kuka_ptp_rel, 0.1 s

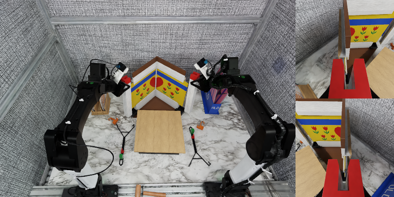R joints 3 96 93 -40 -35 -28, 446 -183 300, 58 61 -54, 73 -68 0, 32. L joints -6 94 87 -34 32 23, 439 171 287, 59 -59 -55, -71 -71 1, 32. Camera -151 66 873, 65 -1 -76, -2 -100 0

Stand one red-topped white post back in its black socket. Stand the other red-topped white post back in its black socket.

R: PTP_REL {A1 0.02, A2 -0.15, A3 -0.15, A4 0.02, A5 0.02, A6 0.01}
R: GRIP(20.4)
L: PTP_REL {A1 0.02, A2 -0.04, A3 -0.17, A4 0.27, A5 -0.01, A6 -0.05}
L: GRIP(19.7)
